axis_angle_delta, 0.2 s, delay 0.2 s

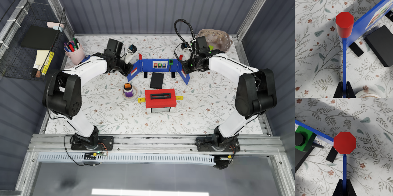R 387 -165 108, 47 24 -85, 43 -90 -1, 4. L 381 130 109, 45 -41 -79, -68 -74 0, 4. Camera -196 23 840, 47 2 -88, 1 -100 -1

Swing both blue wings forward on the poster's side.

right position: 0.1 -0.3 0.0; rotation: -0.81 -0.03 -0.58 0.6; gripper: 0.0
left position: 0.7 -0.2 0.2; rotation: -0.77 -0.63 0.05 0.9; gripper: 0.0
